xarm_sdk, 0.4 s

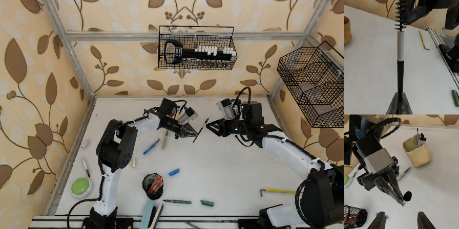R 356 -114 215, 45 76 -47, 61 -65 -46, 39. L 361 -52 139, -20 -92 -35, -94 8 34, 5. Camera -141 44 857, 66 1 -75, 1 -100 -1
right.set_servo_cartesian([356.1, -113.8, 214.6, -135.6, -48.9, 6.9])
right.set_gripper_position(358)
left.set_servo_cartesian([360.6, -52.1, 139.4, 135.5, -61.0, -54.1])
left.set_gripper_position(43)

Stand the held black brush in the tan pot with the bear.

right.set_servo_cartesian([356.1, -114.7, 212.6, -135.8, -48.2, 6.9])
right.set_gripper_position(360)
left.set_servo_cartesian([360.5, -51.5, 141.4, 135.8, -60.8, -54.2])
left.set_gripper_position(0)
